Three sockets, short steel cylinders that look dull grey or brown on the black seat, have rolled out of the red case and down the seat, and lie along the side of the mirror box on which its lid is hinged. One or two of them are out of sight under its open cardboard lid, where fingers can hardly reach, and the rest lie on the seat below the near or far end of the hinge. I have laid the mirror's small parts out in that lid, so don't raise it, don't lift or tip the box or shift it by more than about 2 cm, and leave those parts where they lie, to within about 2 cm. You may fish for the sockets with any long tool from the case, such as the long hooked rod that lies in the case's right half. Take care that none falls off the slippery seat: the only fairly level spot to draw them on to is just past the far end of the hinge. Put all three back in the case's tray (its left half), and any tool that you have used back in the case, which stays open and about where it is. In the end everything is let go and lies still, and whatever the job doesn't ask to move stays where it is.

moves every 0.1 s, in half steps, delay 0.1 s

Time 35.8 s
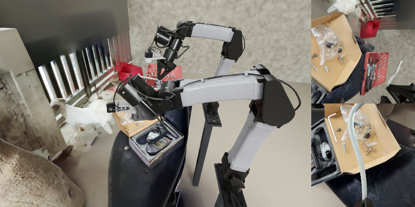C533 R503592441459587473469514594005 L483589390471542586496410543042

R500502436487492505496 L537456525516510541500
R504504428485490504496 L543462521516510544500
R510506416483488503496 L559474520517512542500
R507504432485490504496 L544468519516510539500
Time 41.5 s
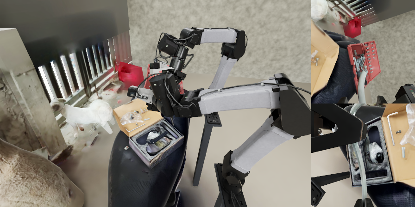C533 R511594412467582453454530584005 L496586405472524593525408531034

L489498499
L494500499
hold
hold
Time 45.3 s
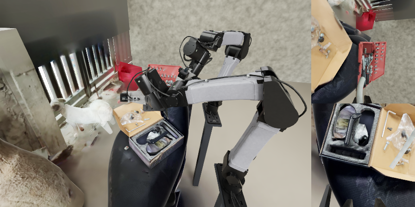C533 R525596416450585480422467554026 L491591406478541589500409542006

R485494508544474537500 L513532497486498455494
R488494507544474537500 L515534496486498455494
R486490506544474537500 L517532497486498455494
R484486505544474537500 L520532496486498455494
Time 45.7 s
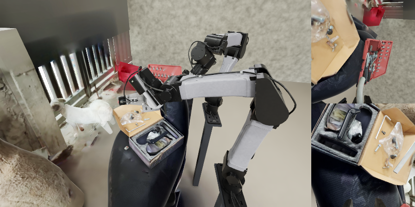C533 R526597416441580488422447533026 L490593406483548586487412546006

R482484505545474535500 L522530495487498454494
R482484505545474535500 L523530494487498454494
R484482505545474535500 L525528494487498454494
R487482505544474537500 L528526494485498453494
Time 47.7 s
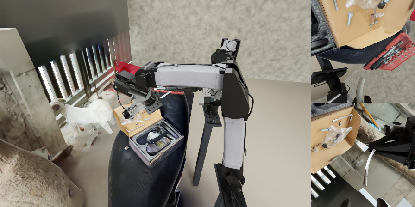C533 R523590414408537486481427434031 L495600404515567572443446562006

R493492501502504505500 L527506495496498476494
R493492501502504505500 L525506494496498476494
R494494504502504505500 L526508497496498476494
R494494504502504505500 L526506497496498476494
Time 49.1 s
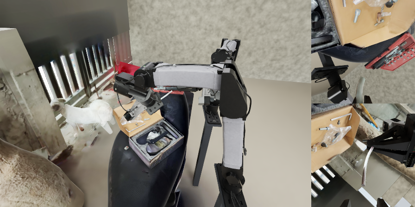C533 R523590414408536486482428433031 L497601404518568571440450563006

R495496502 L513498500500500491494
R494496504501504503500 L513498500502500492494
R494496504501504503500 L513498500502500492494
R495496502 L513498502502500492494
R495496502 L513498502502500492494
R485500499500504504500 L513498502502500492494
R474504498501506507500 L513498502502502492494
R477506497502504505500 L513498502502502492494
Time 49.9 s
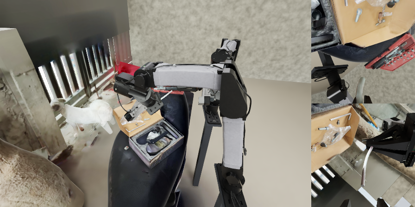C533 R523589414407535486482427434031 L497601404518568571439451562006

R475508497500504504500 L511498501501502494494
R475506492 L510498503503500495494
R474510489500500504500 L510496503
R479508488 L510496503
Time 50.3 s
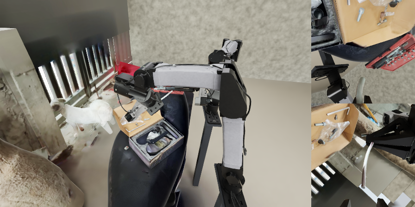C533 R520590415406532489482426435031 L497601403519568571438453563006

R482508487 L508496502
R480506486499498502500 L508496502
R479510488 L510496503
R479510488 L510496503
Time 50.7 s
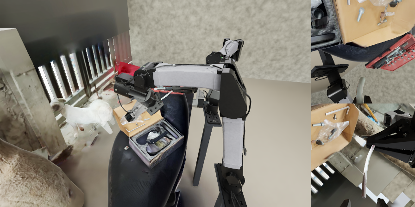C533 R517591414406532489483427434031 L497601403519568571438453562006

R483508489 L510496503
R489506490 L508496502
R493504492 L508496502
R493506492 L508498502
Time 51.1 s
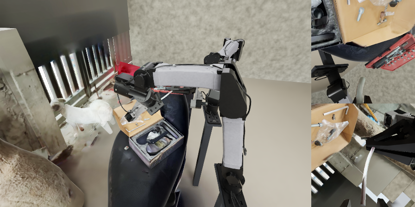C533 R516591413406531490483426434031 L497601403519568571438453562006

R495508493 L508498502
R495508493 L508498502
R495508493 L508498502
R495508493 L508498502
R495506493 L506498501
R494506495 L507500499
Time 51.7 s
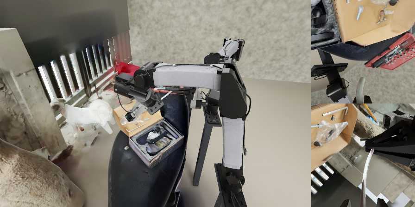C533 R516592413406531489483426434031 L498601404519567571438452562006

R495504496 L507500499
R496502498 L507500499
L505500498
L505502498
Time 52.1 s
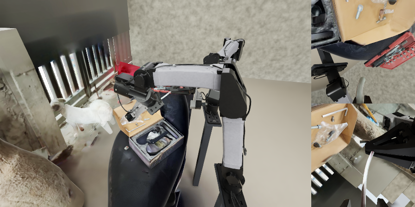C533 R515592413406531489483426434031 L498601404520567572438452562006

L505502498
L505502498
L505502498
L505502498
L505502498
L505502498
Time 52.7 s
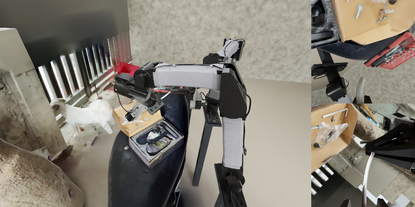C533 R515592412406532488483427434031 L498601404520567572438452562006

L505500498
hold
hold
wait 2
R500500500499500502470
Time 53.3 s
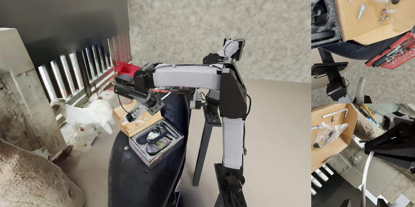C533 R515592412406532488483427434031 L498601404520567571437453562006

R500500500499500502469
R500500500499500502487
hold
hold
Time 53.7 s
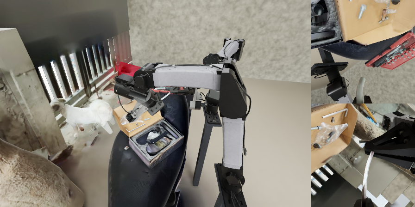C533 R515592412406531488484426434005 L498601404520567571437453562006

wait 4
L502496501
L502496501
L502496501
hold
hold
L502496501500502500528
L502496501500502500528
L502496501500502500521
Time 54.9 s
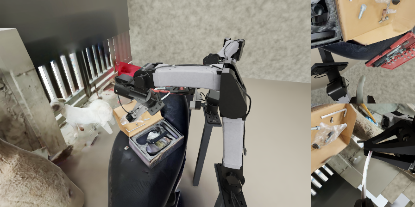C533 R515592412406531488484426435005 L498601403520567571437453562013

L497496501
R502496501 L496496503
R502496501 L495496502
R502496501 L495496502
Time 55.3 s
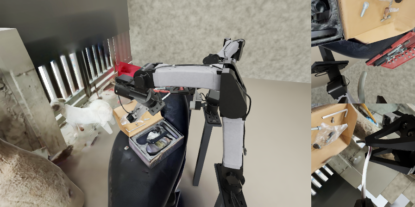C533 R515593412406531488484426434005 L499601403522567571436455562034

R502496501 L490480484
R502496501 L483464467
R502496501 L459458453503500508500
R501496503 L435468441502496510500
R501496503 L441492451
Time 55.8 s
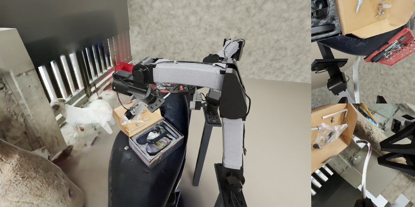C533 R515593412406531488484426434005 L497595400519566572438451561034

R504498511491506496496 L438516458498498504508
R509500518483510489496 L431524464501498507508
R514500525475514483496 L413528460502496510505
R512494521478512487496 L429522467502496510500
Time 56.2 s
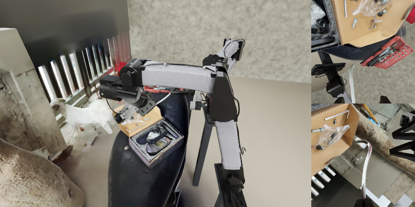C533 R515594413406533489481425436005 L488595394516566573437450559041

R514486522473512487496 L429526467502498510506
R513488524471512486496 L429530467503500513506
R516490526469514482496 L410536460504498515500
R513490520473510487496 L428534465501498512500
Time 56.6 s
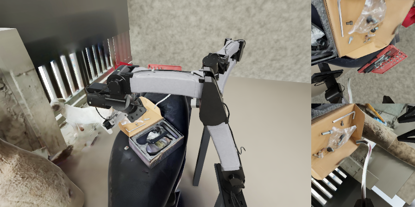C533 R517595416408538491472421446005 L478598390512566574437447557047

R515492519472510484496 L430542470500500513505
R516496521470512483496 L428548474503504517505
R517492524467514481496 L414560471504504520500
R515490519474510485496 L425552472502502519500
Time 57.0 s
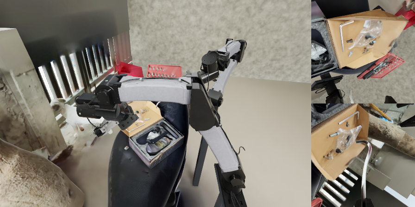C533 R519595419410544492464417457005 L471604386510565575438445556052

R515492519472510484496 L428560478501504521500
R517494520470510483496 L429562485502506523500
R520494523467512481496 L419576487503508526500
R517490515474510485496 L429566485503506521500
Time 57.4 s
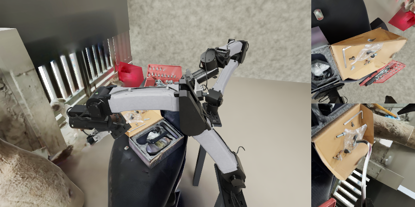C533 R520596423413549492455416469005 L464612384509565575441443557052

R520492514472510484496 L435572488504508520507
R519496516471510481496 L438572494506510521507
R522498524468512480496 L436584500507512521500
R518494518474508485496 L446572496506508519500
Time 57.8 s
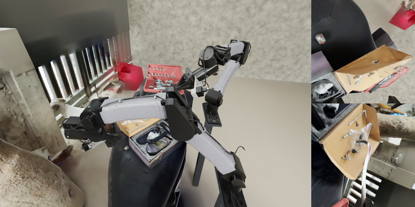C533 R522596426417554491448417481005 L458622384510564576445440558058

R520494514472508484496 L458574508510512512500
R521496512470508483496 L463572520513516509500
R522496518467512481496 L467586531518520504500
R522492511473508487496 L482574522514516498500
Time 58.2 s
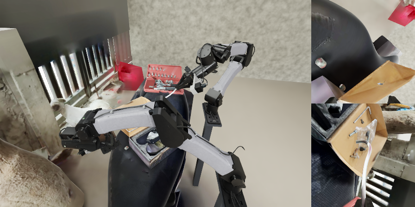C533 R523597429420559490441419494005 L453632386512561579450435558059

R524496514467508481496 L500548513509510495500
R528502520461512479496 L505516507505506498500
R532506531453516473496 L502504505504504502500
R539510526449512473496 L501504503
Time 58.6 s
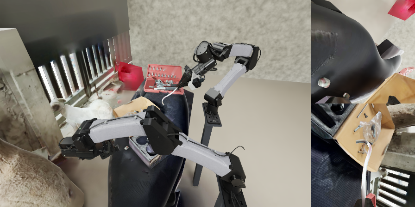C533 R525599435424564490435425511005 L452639388516557581451434557059

R539516519448510470496 L501506503
R541520511445506471496 L501506503
R537530502445502471496 L501506503
R535538497445500471496 L501506503
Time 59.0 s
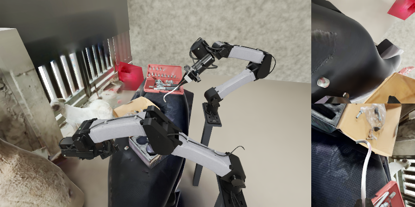C533 R528602445429570487432438538005 L452639388516557581451434556059

R523556485446496474496 L501506503
R514580476445494471496 L501506503
R504588469451492474496 L501506503
R497572470458494482496 L501506503
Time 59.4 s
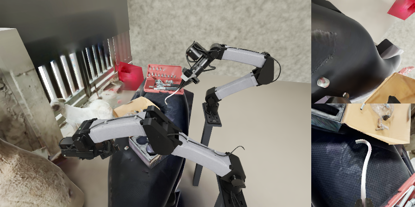C533 R530611449437574477429457556005 L452639388516557581451434556059

R489550472467494490496 L501506503
R486522480476496499496 L499506502
R486516484478498500496 L498506499
R487516485479500501496 L498508499
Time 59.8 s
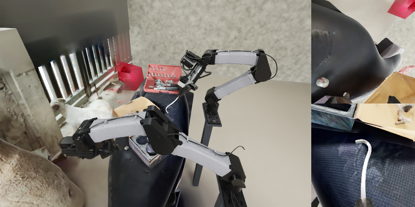C533 R530620447443576468426470560005 L452638388517556581452433557059

R489520486479502497496 L500512500
R492518485479502497496 L501512498
R491514487481500497496 L501512498
R492514485481500497496 L501512498
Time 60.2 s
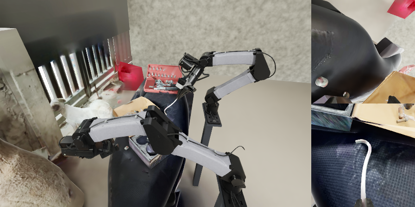C533 R528624448444575466426473562005 L452638388516556581453432557059

R494514486481500497496 L501512498
R495516484479502497496 L500512500
R496510485481500497496 L501512498
R498504486483500498496 L501512498
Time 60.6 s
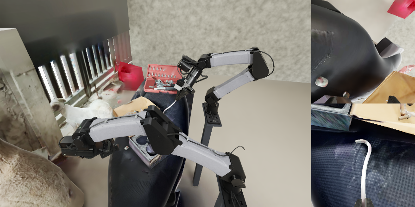C533 R527627448444575465427476564005 L452638388516556581453432557059

R500498487485500499496 L501512498
R501496485487498500496 L500512500
R502498483487498500496 L501512498
R503498484487498500496 L500512500
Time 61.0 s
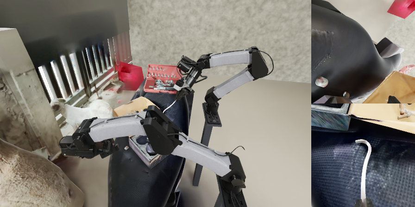C533 R526627448444575464427476564005 L452638388516556581453432557059

R504498482487498498496 L501512498
R504500482486498497496 L501512498
R504500482486498497496 L500512500
R504500482486498497496 L500512500
R504498482487498498496 L500512500
R504498482487498498496 L501512498
R504500482487498498496 L501512498
R503500484486498497496 L499512497
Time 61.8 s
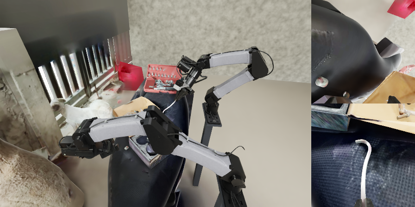C533 R526627448444575465428477565005 L452638388517556581453432557059

R503500484487498498496 L500512500
R504500482487496498496 L500510500
R504500482487496498496 L498508499
R504500482487496498496 L498508499
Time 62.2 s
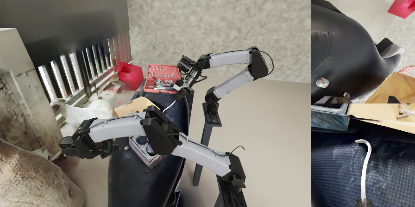C533 R526627448444575465428477565005 L452638388517556581453433557059

R504500482487496498496 L498508499
R504498482487496498496 L498506499
R504500482487496498496 L498504499
R504498482487496498496 L498504499
R504498482487496498496 L498506499
R504498482487496498496 L498506499
R504498482487496498496 L498504499
R504498482487496498496
R505498485489496499496
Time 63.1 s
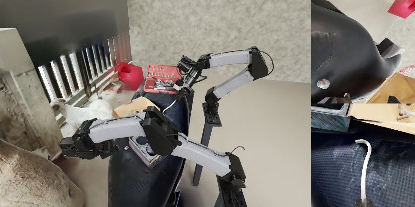C533 R526627448444574464428477565005 L452639388517556581452433557059

R504500487489498499496
R504500487490498497496
R506500487490498497496
R506502487490498497496
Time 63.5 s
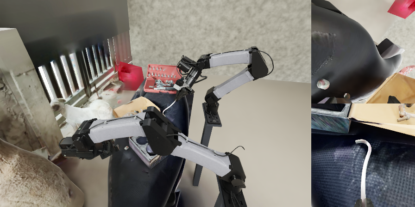C533 R526627447444574463427477565005 L452639388517556581453433557059

R506500487490498497496
R506502487490498497496
R505502489492498498496
R493512479487504503496
R480522468485508508496
R468530460483512512496
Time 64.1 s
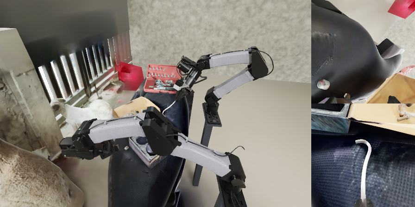C533 R526628446444573462428479566005 L452639388517556581452433557059

R458522464485516517496
R446512474488520521496
R443506479490520520496
R443502481492518516496
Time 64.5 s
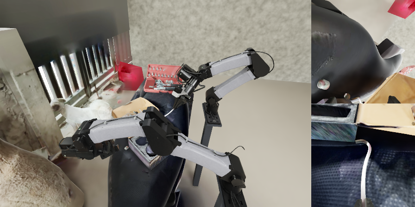C533 R523635439440568459431481569005 L452639388517556581452433557059

R444498483493518514496
R445500484494516513496
R449502482497514512496
R451502482497514512496
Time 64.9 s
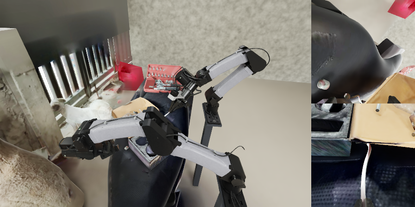C533 R517637435436565459434481573005 L452639388517556581452433557059

R452498483498512513496
R463494493499512511496
R467492495499510511496
R470494494498510508496
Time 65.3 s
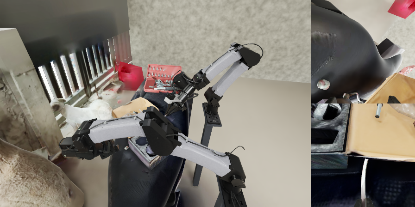C533 R512639432434564460437480575005 L452639388517556581452433557059

R476496495499508506496
R478498494500506504496
R477494493501506507496
R478496491499506506496
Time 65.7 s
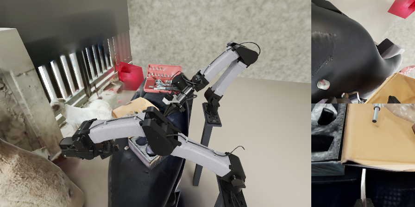C533 R510640430433563461438480576005 L452639388517556581452433557059

R477494493499506506496
R474494494501506507496
R475494492501506507496
R478492496502504505496
